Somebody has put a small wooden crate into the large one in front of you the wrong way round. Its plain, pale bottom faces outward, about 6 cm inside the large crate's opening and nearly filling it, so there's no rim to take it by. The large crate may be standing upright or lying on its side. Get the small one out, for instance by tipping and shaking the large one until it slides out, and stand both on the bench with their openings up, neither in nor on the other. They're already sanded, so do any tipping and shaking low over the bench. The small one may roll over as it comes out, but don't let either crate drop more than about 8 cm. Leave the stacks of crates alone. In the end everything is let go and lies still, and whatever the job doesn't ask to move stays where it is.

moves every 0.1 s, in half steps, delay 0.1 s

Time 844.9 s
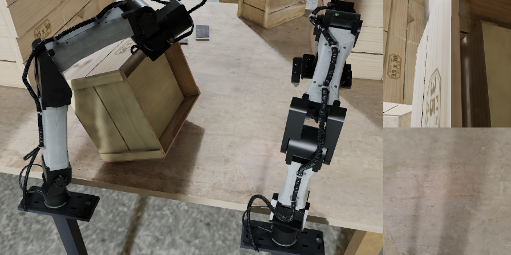C540 R580634455506589545598502482094 L468620493482546587566571476030

L529560480483488475528
L529570482481488475519
L522578486480488477528
L510580490480488481519
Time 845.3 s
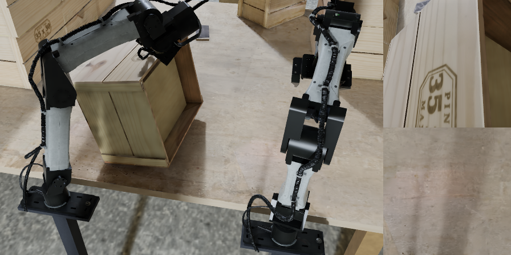C540 R580634455506589545598502482094 L478624489493554584581553473067

L503582495481488485523
L495580497484488491514
R479494506502496500460 L495572495482492493510
R458490514502492500460 L495562495485494497500
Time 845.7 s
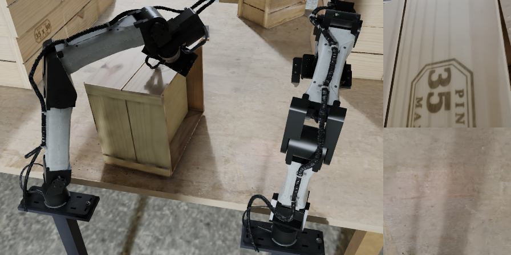C540 R580634455506589545598502482085 L486631487503560580587538468091

R435484522504488499460 L493544493486494499500
R423476524506488499460 L496534491487496496500
R422470527508490499462 L507536484483500495500
R451476519506498499481 L505538485484502499500
